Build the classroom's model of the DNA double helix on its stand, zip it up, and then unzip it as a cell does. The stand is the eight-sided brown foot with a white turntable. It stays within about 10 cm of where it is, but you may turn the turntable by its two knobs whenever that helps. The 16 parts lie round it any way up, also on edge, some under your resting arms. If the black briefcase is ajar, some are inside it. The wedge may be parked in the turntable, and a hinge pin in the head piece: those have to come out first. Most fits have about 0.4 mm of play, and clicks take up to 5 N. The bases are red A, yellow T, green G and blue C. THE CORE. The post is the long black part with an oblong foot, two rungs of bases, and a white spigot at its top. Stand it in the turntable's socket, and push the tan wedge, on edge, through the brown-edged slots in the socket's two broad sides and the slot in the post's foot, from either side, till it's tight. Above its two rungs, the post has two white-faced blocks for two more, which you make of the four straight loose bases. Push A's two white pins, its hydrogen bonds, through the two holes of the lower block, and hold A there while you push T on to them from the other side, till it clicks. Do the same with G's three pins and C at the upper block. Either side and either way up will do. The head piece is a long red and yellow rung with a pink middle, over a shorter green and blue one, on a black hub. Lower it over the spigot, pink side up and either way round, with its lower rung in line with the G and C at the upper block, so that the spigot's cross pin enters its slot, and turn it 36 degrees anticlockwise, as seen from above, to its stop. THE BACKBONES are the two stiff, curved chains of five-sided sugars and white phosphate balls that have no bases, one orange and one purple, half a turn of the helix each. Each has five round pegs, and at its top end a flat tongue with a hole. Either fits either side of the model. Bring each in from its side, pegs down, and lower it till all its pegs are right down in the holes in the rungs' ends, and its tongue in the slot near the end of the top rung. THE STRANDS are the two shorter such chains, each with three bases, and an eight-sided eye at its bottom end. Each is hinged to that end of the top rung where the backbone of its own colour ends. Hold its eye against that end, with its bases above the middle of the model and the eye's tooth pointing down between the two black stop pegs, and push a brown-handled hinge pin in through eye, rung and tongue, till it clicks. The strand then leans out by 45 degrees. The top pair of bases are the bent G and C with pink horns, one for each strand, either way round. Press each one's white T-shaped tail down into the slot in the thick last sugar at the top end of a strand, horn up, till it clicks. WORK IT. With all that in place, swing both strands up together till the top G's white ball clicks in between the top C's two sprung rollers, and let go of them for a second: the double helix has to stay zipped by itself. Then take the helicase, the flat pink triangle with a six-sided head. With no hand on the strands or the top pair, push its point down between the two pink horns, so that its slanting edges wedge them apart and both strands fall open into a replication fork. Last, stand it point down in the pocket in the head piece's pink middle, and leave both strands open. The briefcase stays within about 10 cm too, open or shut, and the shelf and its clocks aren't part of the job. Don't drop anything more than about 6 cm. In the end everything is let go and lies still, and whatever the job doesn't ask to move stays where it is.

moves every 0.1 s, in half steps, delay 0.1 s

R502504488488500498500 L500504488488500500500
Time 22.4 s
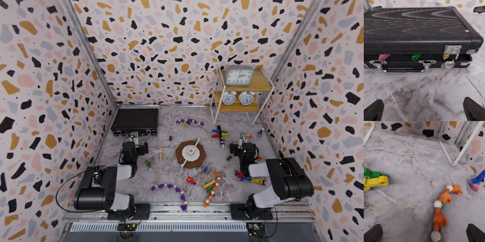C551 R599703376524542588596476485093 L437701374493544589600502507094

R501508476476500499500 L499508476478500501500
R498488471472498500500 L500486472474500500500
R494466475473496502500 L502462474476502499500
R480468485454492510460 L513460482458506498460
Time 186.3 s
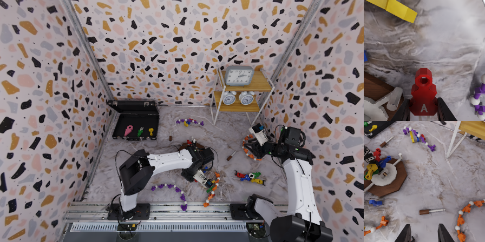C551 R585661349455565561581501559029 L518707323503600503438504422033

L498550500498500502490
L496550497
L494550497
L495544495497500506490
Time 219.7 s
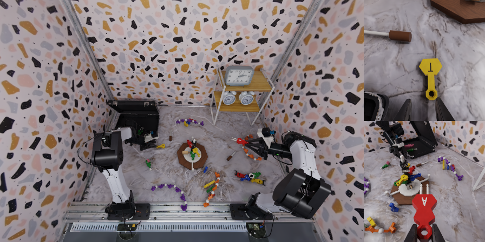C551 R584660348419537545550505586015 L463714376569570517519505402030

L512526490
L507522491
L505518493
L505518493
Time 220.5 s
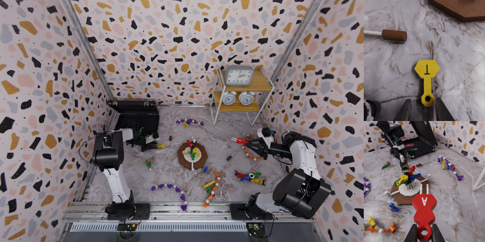C551 R584660348419537545550505586015 L464716375570570516519504402030

L500506500
hold
hold
hold
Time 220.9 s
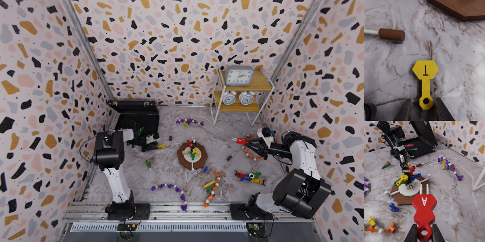C551 R584660348419537545550505586015 L464717375569570516519504402030

L496502497
L496504497
hold
hold
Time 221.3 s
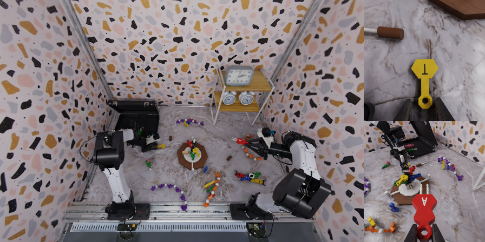C551 R584660348419537545550505586015 L464717374569571516519503402030

hold
hold
L498500500500500500470
L498500500500500500470
L498500500500500500487
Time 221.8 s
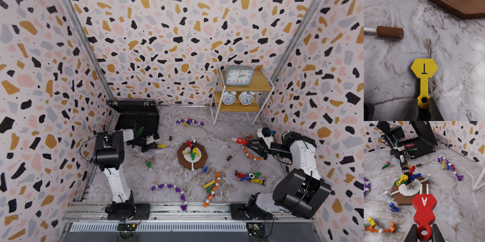C551 R584660348419537545550505586015 L464717374569571516519503402014

L498500500500500500487
L500500500500500500487
L501486494496502499490
L502470488492502499490
L499456492494500499490
L500442502500500500490
L499430510508500499490
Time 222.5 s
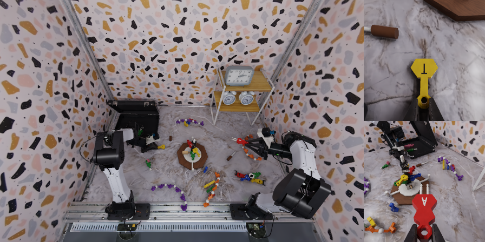C551 R584660348419537545550505586015 L464717372569571512519498402014

L500420516512500500490
L500434514512500500490
L500450512508500499490
L499466506
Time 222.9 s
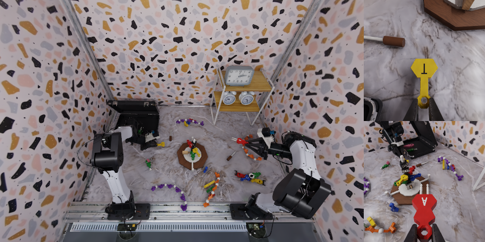C551 R584660348419537545550505586015 L464710373569571514519501402014

L499470506
L501470508506500499490
L501470510508500499490
L501472510508500499490
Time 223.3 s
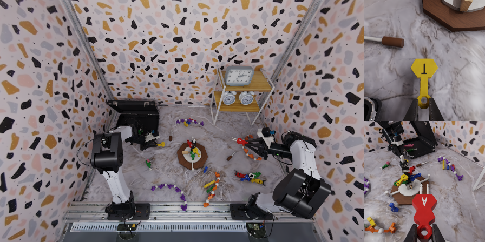C551 R584660348419537545550505586015 L464709373569571513519500402014

L501478508506500499490
L501488504
hold
hold
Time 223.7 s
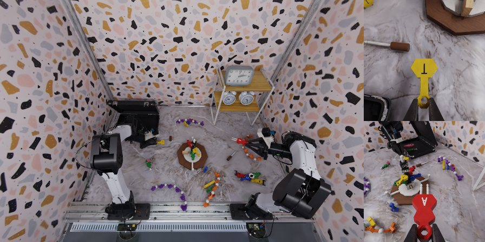C551 R584660348419537545550505586015 L464706374569571515519503402014

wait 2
R501518524505502495490 L520492489494510499490
R503536549508504487490 L539482479490520499490
R506552570512506484490 L554474474486528498490
R486554569514502484490 L570472474486534496490
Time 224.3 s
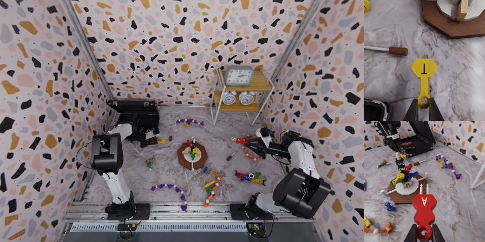C551 R584664351420539546551504586015 L466703374569571512514503401014

R470554566514500488490 L574476474484536496490
R457552562514498490490 L578480477484536498490
R470528552513500492490 L558492478486526498490
R468518540515500496490 L550494477488522498490
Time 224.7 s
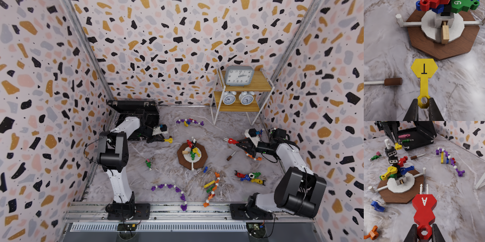C551 R578675358420541544549502587015 L478696374571571499496502400014

R459518530514498498490 L545496480490520499490
R442526524512496500490 L553492485492522499490
R439520530516496500490 L561490487494524499490
R439506528520498503490 L549498485492520499490
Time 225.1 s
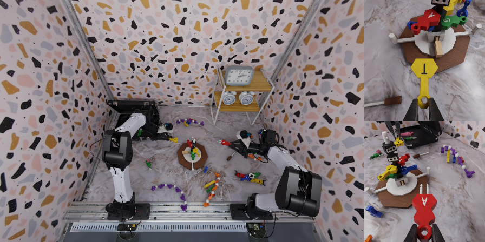C551 R568683359418541540545503589015 L488690373570570491484503401014

R437498519519496507490 L534506489492514499490
R444494512517496507490 L522514489490510499490
R456488512518498505490 L520516489490508501490
R464484513520500505490 L522514487492510501490
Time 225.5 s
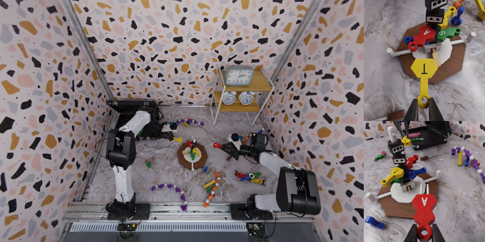C551 R559688358415537537542504591015 L492688372570570487478503402014

R464486511518500505490 L524512485492510499490
R467482507518498505490 L522512487492510499490
R471480508518498505490 L522514489492510499490
R477478509518500505490 L524516489492510501490
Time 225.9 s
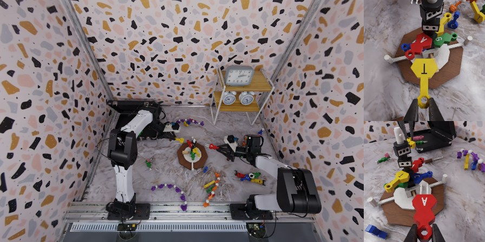C551 R554689357413534536540504592015 L495687371570570484474503403014

R477480507516500504490 L526516490492510501490
R477478505516500504490 L528516488492510501490
R475478504518500505490 L526518488492510499490
R475478503518500505490 L518520490492508501490
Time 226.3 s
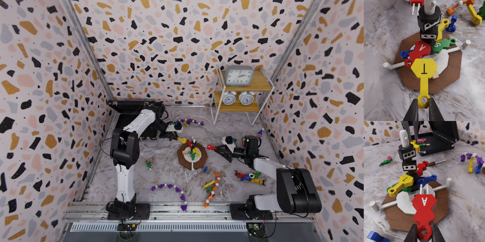C551 R551689355412532536539505592015 L498686370569570481470504405014

R473478502515498506490 L511522494492506501490
R475478503515498506490 L507520495492504501490
R480480501516498504490 L505522495492504501490
R482484499514498504490 L505522495492502501490
